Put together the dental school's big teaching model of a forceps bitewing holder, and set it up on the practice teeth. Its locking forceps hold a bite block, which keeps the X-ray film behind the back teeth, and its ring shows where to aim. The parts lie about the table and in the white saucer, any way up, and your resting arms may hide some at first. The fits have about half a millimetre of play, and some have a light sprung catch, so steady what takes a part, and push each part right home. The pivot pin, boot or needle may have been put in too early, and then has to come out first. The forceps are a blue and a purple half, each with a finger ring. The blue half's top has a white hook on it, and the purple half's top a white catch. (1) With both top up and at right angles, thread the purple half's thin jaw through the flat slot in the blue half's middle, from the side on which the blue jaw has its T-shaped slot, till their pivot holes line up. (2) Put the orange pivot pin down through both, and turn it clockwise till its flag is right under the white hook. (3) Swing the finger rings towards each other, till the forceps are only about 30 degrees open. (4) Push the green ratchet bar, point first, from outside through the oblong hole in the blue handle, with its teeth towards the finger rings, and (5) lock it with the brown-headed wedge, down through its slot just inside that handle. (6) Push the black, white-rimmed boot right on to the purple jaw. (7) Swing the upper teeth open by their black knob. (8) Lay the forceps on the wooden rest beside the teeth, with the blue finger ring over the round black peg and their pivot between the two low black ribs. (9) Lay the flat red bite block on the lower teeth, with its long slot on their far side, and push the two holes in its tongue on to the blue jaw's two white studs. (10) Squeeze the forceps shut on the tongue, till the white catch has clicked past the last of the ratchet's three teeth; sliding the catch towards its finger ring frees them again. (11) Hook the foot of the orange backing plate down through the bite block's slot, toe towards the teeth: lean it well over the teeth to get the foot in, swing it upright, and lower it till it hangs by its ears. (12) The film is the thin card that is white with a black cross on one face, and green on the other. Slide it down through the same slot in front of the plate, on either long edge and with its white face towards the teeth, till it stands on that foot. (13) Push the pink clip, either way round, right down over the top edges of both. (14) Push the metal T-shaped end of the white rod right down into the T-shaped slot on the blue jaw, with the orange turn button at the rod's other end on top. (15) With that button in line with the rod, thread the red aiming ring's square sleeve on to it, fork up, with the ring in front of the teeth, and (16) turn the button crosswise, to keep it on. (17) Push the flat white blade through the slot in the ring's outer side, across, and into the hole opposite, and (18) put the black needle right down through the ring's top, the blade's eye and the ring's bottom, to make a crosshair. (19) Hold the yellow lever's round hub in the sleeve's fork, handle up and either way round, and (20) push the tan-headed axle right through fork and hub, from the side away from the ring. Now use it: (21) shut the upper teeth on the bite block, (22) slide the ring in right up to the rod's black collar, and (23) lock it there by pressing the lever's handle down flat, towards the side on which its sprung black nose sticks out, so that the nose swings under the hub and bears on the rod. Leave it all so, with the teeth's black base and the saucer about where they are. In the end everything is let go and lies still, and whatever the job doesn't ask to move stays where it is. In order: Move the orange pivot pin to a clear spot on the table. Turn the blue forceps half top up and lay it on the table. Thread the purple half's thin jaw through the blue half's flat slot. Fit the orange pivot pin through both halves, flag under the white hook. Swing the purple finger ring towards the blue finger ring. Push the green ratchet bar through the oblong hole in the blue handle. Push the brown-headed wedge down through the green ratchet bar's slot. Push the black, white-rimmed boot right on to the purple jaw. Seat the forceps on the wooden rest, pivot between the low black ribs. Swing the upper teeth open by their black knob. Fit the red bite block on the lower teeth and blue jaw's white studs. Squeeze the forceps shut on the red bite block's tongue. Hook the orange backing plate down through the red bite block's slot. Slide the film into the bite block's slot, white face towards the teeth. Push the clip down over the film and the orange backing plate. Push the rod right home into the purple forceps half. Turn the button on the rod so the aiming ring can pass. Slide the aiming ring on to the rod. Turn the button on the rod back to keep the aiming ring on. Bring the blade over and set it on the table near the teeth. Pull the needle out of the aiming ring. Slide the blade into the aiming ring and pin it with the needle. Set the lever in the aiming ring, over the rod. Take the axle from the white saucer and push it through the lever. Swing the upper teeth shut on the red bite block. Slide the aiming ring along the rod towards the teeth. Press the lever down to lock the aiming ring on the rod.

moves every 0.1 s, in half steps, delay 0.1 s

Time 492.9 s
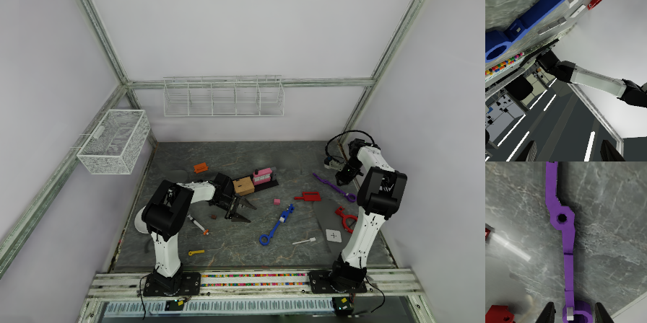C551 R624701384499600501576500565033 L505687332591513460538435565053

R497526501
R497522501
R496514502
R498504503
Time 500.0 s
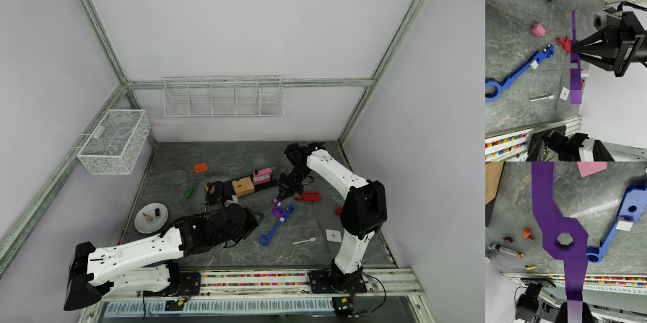C551 R540679346453585475581529448010 L511659313568556548553418521040

R466464486502516508491 L500488507504496498500
R472464492502514508491 L502490504
R483470496503512507491 L503494499
R487472494506510506491
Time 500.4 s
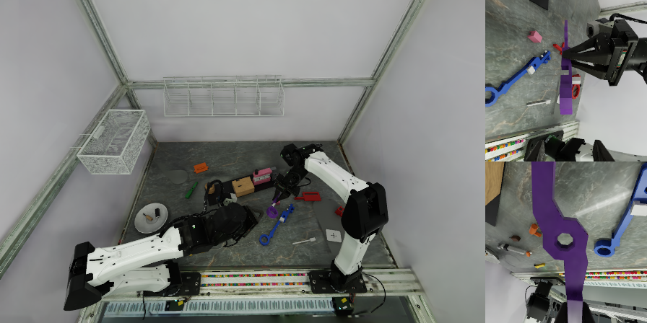C551 R535677344451584476577529443010 L510658314567555550553418521040

R485470493506508506491 L504498498
R483468489506506506491 L504498498
R480468490505506508491
R487470494507506507491
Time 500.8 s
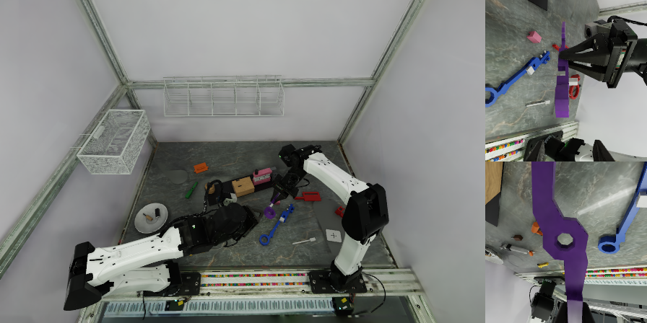C551 R533677343450583476576528441010 L510658314567555550552417521040

R492472497507504507491
R497472498507502507491
R498474499508502505491
R498474499508502505491
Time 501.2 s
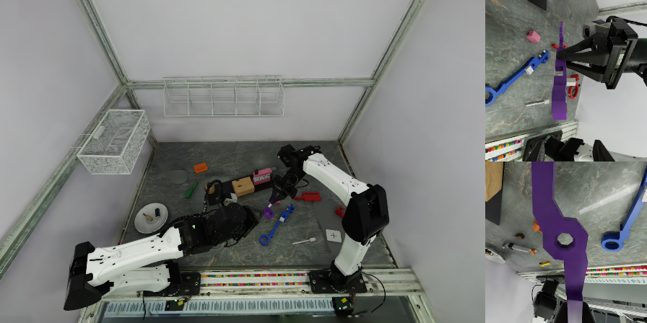C551 R532677342450583476575528440010 L511658314567555550552417521040

R498474499508502505491
R498476499507500504491
R498486499
R497496501
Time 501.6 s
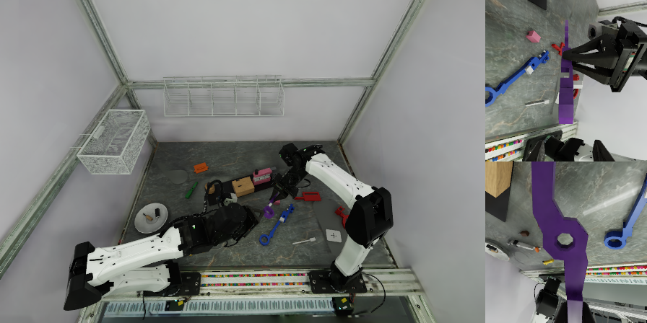C551 R532674342448583479574532440010 L511658314567555550552417521040

hold
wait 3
L510502506502502497500
L519504512503500495500
L521514516
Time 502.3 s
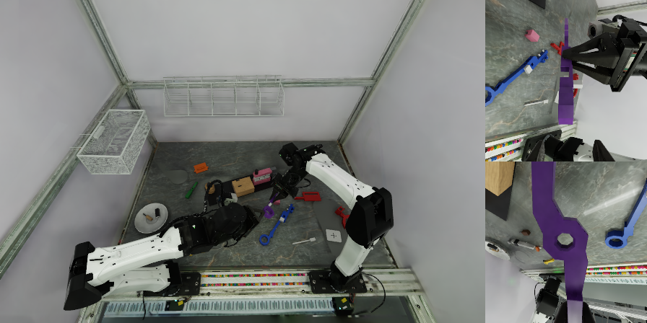C551 R532673342447583480574532441010 L512657314568553550551416520040

L515524517502500501500
L509526515
L506528513
L506528513501500506500
